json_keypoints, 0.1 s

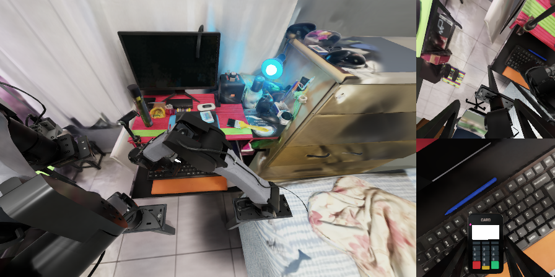R 240 121 -66, 40 -25 -88, -56 -83 -2, 60. L 119 350 207, 15 8 -99, 50 -87 0, 92. Camera -85 2 570, 60 -8 -79, -9 -100 4
{"right": {"points": [192.0, 150.6, 39.7, 262.6, 154.3, -65.2, 218.0, 87.8, -67.0]}, "left": {"points": [100.6, 340.4, 324.8, 146.5, 301.9, 206.7, 90.7, 399.0, 206.5]}}

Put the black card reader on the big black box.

{"right": {"points": [192.7, 155.1, 50.1, 256.7, 148.2, -55.8, 222.1, 97.5, -55.6]}, "left": {"points": [100.6, 340.4, 324.9, 146.6, 301.9, 206.8, 90.9, 399.1, 206.6]}}
